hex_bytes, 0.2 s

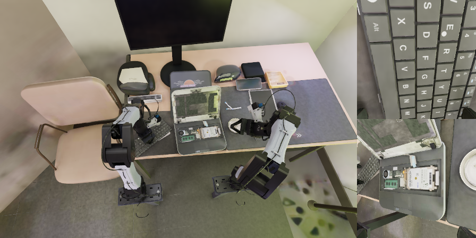R 260 791 356, -61 70 37, 78 61 11, 92. L -199 947 381, 7 99 -11, 65 -13 -75, 92. Camera 968, -2 89 46, 100 2 0

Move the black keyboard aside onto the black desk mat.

8008008008008008000007FE84881281081B807000
